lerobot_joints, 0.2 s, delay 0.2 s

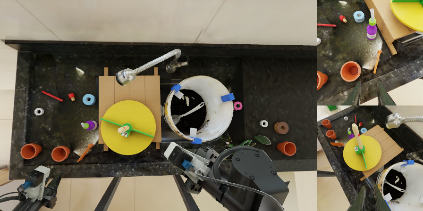R joints 10 91 85 -52 -29 -37, 372 -84 295, 38 55 -74, 82 -57 0, 16. L joints 33 74 36 -26 32 46, 276 303 137, 60 -24 -77, -36 -93 1, 28. Camera 459 -10 692, 8 -7 -99, -1 -100 6
{"right_j1.pos": 9.7, "right_j2.pos": 90.6, "right_j3.pos": 84.8, "right_j4.pos": -51.8, "right_j5.pos": -28.9, "right_j6.pos": -37.2, "right_grip.pos": 18, "left_j1.pos": 32.8, "left_j2.pos": 74.4, "left_j3.pos": 35.8, "left_j4.pos": -25.6, "left_j5.pos": 31.6, "left_j6.pos": 46.0, "left_grip.pos": 30}

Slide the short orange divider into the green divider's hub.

{"right_j1.pos": 2.9, "right_j2.pos": 82.0, "right_j3.pos": 75.1, "right_j4.pos": -50.3, "right_j5.pos": -23.7, "right_j6.pos": -30.7, "right_grip.pos": 18, "left_j1.pos": 33.8, "left_j2.pos": 89.4, "left_j3.pos": 29.8, "left_j4.pos": -11.5, "left_j5.pos": 41.5, "left_j6.pos": 63.5, "left_grip.pos": 31}
